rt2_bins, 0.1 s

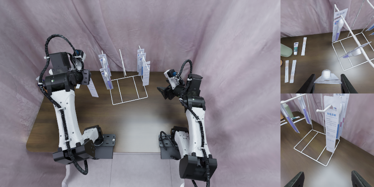R 249 -142 250, 66 62 -44, 68 -73 -2, 70. L 252 257 333, 70 -6 -71, -12 -99 -4, 41. Camera -183 -11 907, 50 -1 -87, 0 -100 1

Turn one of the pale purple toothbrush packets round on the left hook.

0 131 136 124 135 122 138 64 124 121 127 127 126 114 154
